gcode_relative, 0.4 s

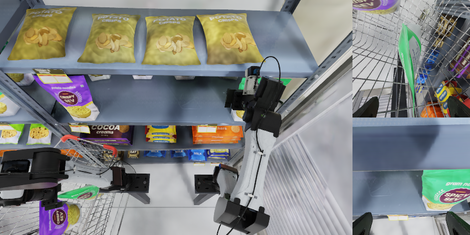R 275 -250 293, 81 0 -59, -1 -100 -2, 92. L -31 482 -45, 17 -15 -97, 96 23 13, 85. Camera -147 0 861, 49 -2 -87, 1 -100 2

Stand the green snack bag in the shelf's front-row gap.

T2 G91 G1 X2.1 Y-4.8 Z-25.0 A-0.5 B0.0 C0.5 S83.9
